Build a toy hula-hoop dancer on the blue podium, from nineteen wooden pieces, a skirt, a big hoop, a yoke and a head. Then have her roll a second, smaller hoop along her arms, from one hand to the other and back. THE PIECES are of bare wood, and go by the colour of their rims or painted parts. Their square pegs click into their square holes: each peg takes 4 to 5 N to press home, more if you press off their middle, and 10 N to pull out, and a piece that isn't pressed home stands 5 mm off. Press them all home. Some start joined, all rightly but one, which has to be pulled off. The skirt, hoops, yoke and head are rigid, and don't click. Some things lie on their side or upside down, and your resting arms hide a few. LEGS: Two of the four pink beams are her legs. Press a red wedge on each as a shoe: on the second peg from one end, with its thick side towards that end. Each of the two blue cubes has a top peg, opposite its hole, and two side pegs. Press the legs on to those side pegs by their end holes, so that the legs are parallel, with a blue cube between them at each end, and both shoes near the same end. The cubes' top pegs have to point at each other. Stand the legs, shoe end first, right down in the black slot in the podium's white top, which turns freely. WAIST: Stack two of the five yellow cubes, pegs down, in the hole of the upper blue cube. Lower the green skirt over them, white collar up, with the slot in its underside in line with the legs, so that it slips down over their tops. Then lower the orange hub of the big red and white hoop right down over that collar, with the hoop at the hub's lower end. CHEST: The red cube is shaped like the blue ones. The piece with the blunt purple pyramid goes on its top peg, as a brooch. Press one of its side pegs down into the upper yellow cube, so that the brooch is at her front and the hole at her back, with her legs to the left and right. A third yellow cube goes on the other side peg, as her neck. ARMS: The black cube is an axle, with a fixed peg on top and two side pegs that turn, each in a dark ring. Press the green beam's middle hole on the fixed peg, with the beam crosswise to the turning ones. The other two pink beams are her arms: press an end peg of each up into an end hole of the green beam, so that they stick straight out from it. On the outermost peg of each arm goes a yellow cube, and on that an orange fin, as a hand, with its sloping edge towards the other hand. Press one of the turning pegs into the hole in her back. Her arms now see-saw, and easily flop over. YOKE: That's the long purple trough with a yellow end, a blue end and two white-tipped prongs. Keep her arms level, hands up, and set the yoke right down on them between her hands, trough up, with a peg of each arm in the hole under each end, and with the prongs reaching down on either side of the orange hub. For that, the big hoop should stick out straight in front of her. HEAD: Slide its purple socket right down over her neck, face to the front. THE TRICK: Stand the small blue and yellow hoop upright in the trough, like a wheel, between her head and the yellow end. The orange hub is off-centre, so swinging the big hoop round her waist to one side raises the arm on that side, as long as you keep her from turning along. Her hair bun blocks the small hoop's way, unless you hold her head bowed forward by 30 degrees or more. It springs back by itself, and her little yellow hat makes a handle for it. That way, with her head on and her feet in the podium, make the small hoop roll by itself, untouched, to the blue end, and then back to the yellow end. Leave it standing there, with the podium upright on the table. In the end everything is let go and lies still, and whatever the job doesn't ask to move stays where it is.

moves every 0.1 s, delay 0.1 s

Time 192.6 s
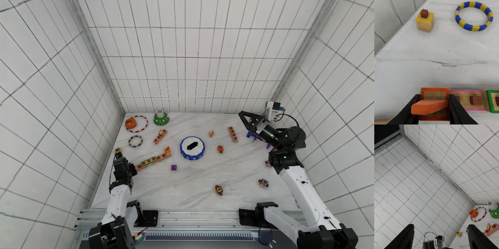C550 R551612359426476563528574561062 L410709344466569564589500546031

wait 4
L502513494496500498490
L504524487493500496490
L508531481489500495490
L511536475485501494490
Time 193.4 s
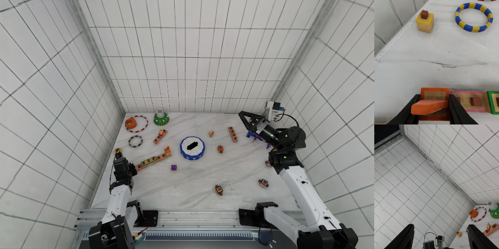C550 R551612359426476563528574561062 L410709344466568565589500546031

L511533475485501494490
L510532475486500494490
L510532475486500494490
L510532475486500494490
L510532475485500494490
L510532475485500494490
L507521481489500495490
L504510488493500497490
L502500494496500498490
L500491500499500499490
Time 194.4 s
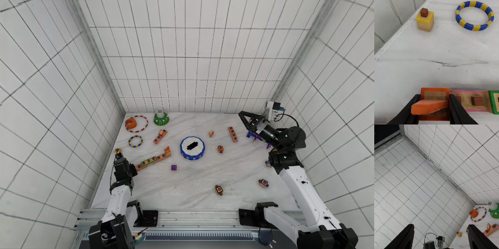C550 R551612359426476563528574561062 L410710344466569564589500546031

L500492500
L500492501
L500495502
L500498502
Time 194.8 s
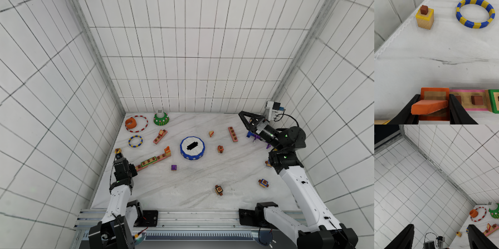C550 R551612359426476563528574561062 L410710344467570563589501546031

L500501502
L500501502
hold
hold
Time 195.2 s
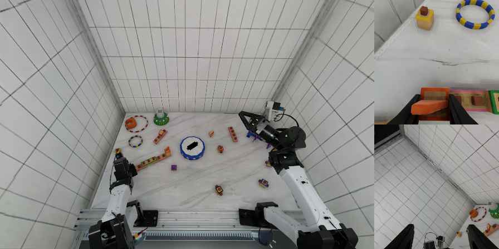C550 R551612359426476563528574561062 L410710344467570563589501546031

hold
hold
R498507498497500499493 L502501500500500500533
R496513497494499498493 L502501500500501499533
R494524495489500497500 L503498497500500499528
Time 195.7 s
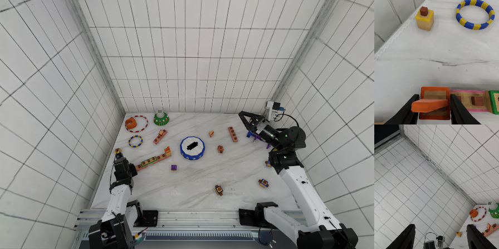C550 R551612359426477563528575560058 L410710344466570564589501546048

R492532493486500496500 L503493495
R491540492483500494500 L506489491
R493545494482501492500 L508486487
R493549494481501491500 L509486486
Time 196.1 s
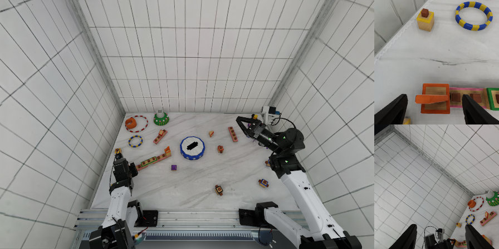C550 R548618356425486564530580552056 L411708343466568565589500546062

R493551493480501490500 L508486485
R493552491481500488500 L505487488
R493552490481500487500 L504488490
R493552489482499485500 L502491494
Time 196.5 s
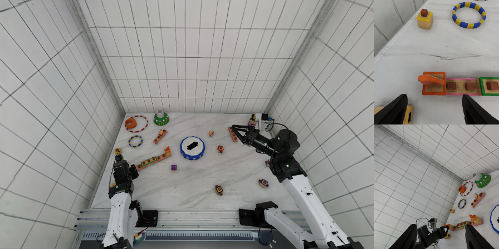C550 R546630353424504565536585538056 L413705339467568565589500545062

R493552487482499484500 L501492497
R494552485483498483500 L499492499
R495550483484498482500 L499491500
R495548481485497480500 L499490501
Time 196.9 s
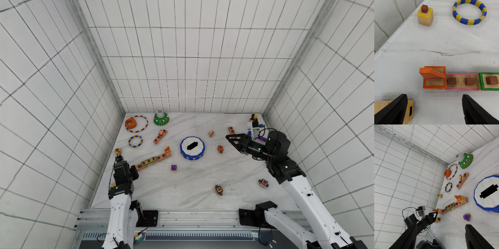C550 R543645349424526560548585523056 L414706338468570564589500545062

R496548480485496479500 L499489502
R498534486490497484500 L499489502
R500534486490496483500 L499489502
R499535484490495481500 L499489503
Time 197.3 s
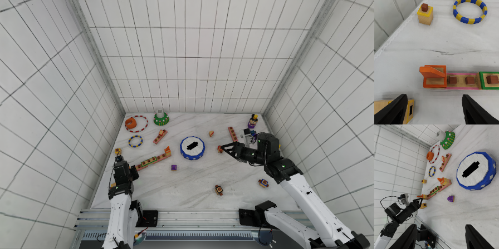C550 R541658343428547552561578513056 L414706337468570563589500545062

R498539480489492479500 L499489503
R498542478489492477500 L499489503
R501542478490491476500 L498489503
R502540478491491476500 L498489503
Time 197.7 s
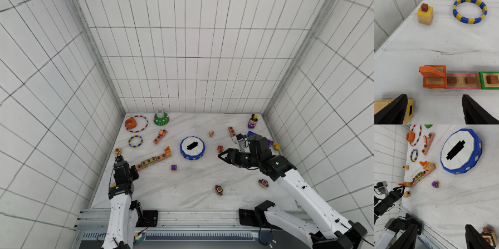C550 R540669338436566540574566509056 L414706337468570563589500545062

R504538479492490476500 L499490502
R504537479492490476500 L499493501
R505535479492489476500 L499493501
R506534479493489476500 L499493501
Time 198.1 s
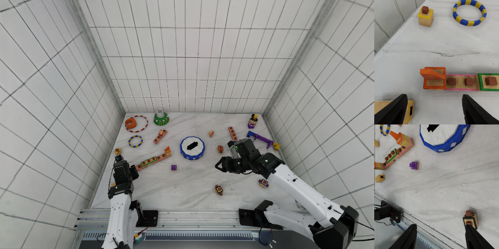C550 R539681331449582525586549512056 L414705338467570564589500546062

R507533480494488476500 L499493501
R507532480494488476500 L499493501
R508531481494487476500 L499493501
R509530481494487477500 L499493501
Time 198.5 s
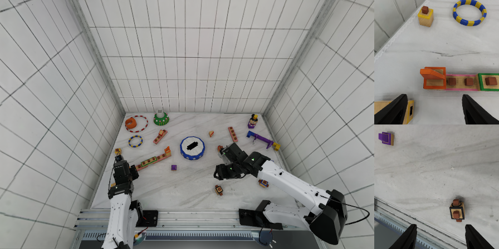C550 R538692325467594513593530521056 L414705338467570564589500546062

R510528482495487477500 L499494501
R510526482495487478500 L499496501
R509518487497490483500
R509516490498492486500
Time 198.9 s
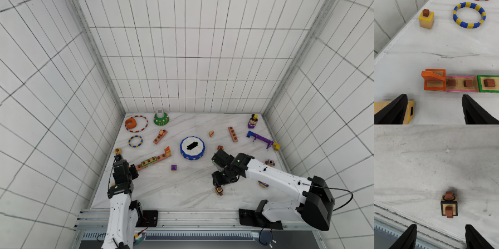C550 R538701321485599505594512533056 L414703338467570564589500546062

R509514492498493488500
R509516491498493488500
R509513492497495490500
R509512493498496492500
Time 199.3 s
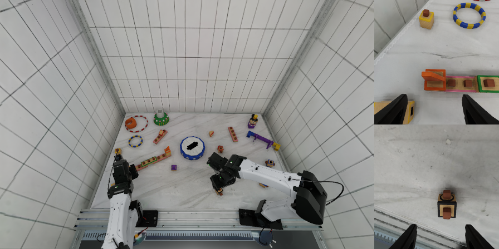C550 R538705319494600503592504538056 L414703338467570564589500546062

R509512494498497493500
R509514494498497494500
R509515493498497494500
R508514494498498494500
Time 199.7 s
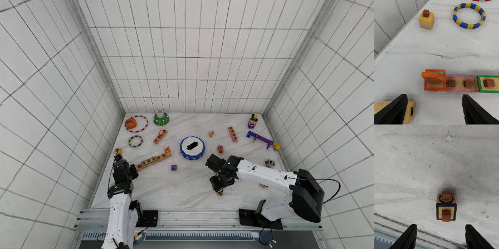C550 R539707319496600503592502540056 L414703338467569564589500546062

R507513494498498495500
R507513495498498495500
R508510494498498495500
R508508494498498495500
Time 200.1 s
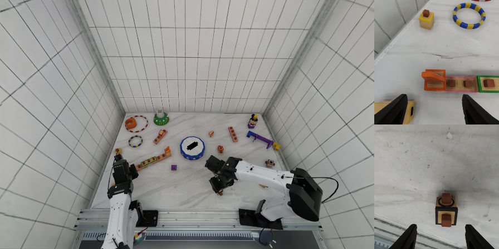C550 R539710319497600503591501541056 L414703338467569564589500546062

R508506494498499495500
R508506494498499495500
R509506494498499495500
R509506494498499495500
R509505494498499495500
R509505494498499495500
R509505494498499495500
R509505494498499495500
R509505493497499495500
R509505493497499495500
R508505494497499495500
R508504494498499496500
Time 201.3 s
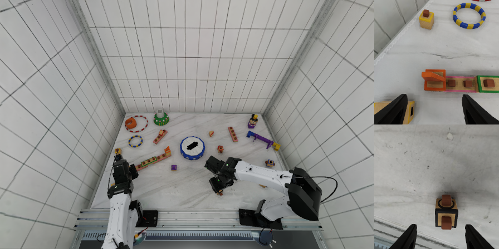C550 R539710319498600503591501541056 L414703338467569564589500546062

R508504494498499496500
R508503494498499496500
R507503494498499496500
R507503495498499496500
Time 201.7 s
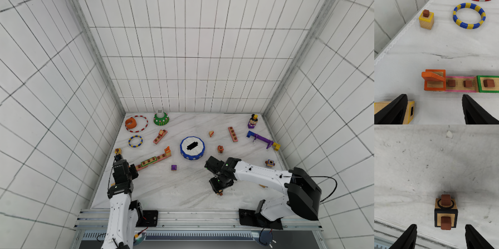C550 R539711318498600503591500541056 L414703338467569564589500546062

R508508496498499496500
R509514497498500496500
R509519497498500496500
R507520497499500497500
R505518498
R503515500
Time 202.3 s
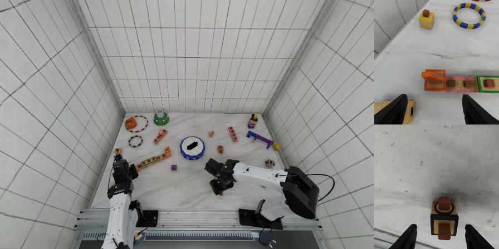C550 R540716317500600501591499541056 L414703338467569564589500546062

R503510500
R503509500
R504510499
R505509498499500497500
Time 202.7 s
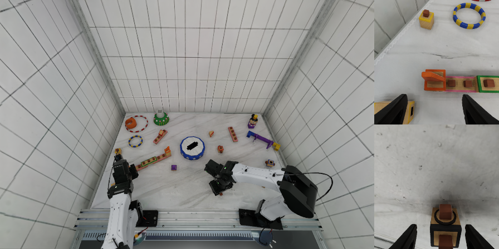C550 R540718318499600502591500541056 L414703338467569564589500546062

R506510498498500497500
R506510498499500497500
R506509498499500497500
R506506497498500497500
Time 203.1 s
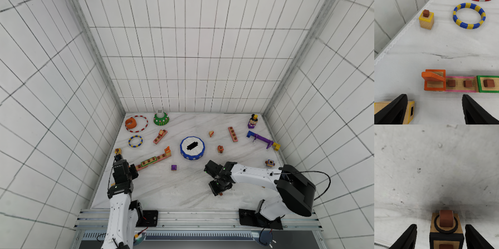C550 R540721318500600502591499541056 L414703338467569564589500546062

R506504498
R506503498
R505503497
R505503497
R505503497
R506503497
R506503497
R505502497
R505502497
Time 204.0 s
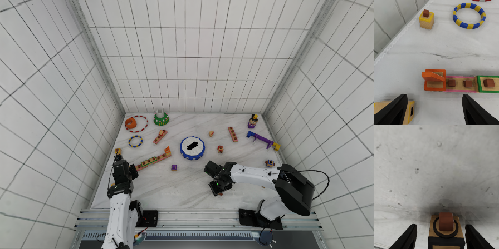C550 R540721318500600502591499541056 L414703338467569564589500546062

R505502497
R505502497
R505502497
R508503496498499497500
R510503494498499497500
R511503494498499496500
R508501495498500497500
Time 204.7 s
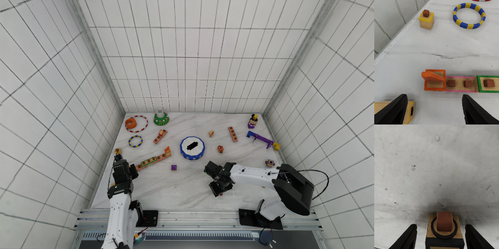C550 R541722317501600501591498542056 L414703338467569564589500546062

R505500498
R501499500500500500500
R498498502
R496497503501501501500
R496497503
R496497503
R496497503
R497497503
R497497503
R497497502
R497497502
R497497502
R497498503
R498498502
R498498502
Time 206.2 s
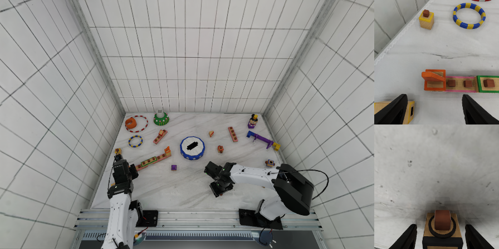C550 R541722317502600500591498542056 L414703338467569564589500546062

R499499501
R499499501
R499499501
R499498502
R499498502
R499499501
R499499501
R499499501
R499499501
hold
R499499501500501501460
R499499501501500501460
R499499501501500501463
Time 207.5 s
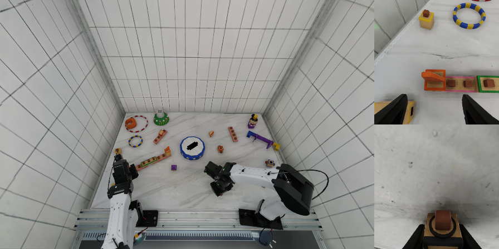C550 R541722317502600500591498542038 L414703338467569564589500546062

R499499501500500501470
R499499501500500501470
R499499501500500501470
R499499501
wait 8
R498492500
R498485499
R499476501
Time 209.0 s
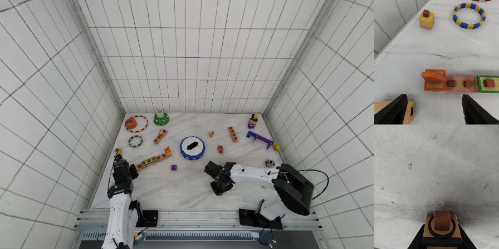C550 R541722318502600501591498542030 L414703338467569564589500546062

R502471502
R507473506
R511477509498498497490
R515486518497496496490
